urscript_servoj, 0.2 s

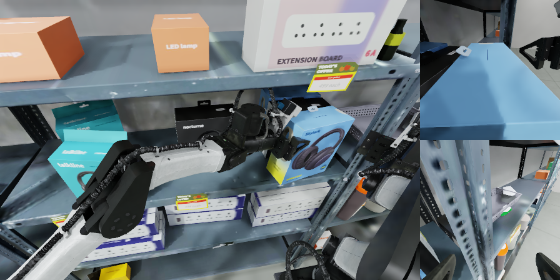R joints -51 58 18 30 -2 0, 217 -577 203, 63 -75 -18, -77 -64 0, 94. L joints -60 152 130 16 19 1, 316 -354 188, 18 -98 -11, -98 -18 2, 76. Camera -81 -36 547, 75 -13 -65, -17 -99 0
servoj([-0.8978, 1.0162, 0.3147, 0.5176, -0.0292, -0.0030]) # right
rq_move(0) # right
servoj([-1.0518, 2.6585, 2.2616, 0.2747, 0.3365, 0.0255]) # left
rq_move(49) # left

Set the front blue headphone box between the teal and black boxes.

rq_move(1) # right
servoj([-1.0686, 2.4672, 1.8998, 0.4819, 0.2537, 0.0164]) # left
rq_move(82) # left
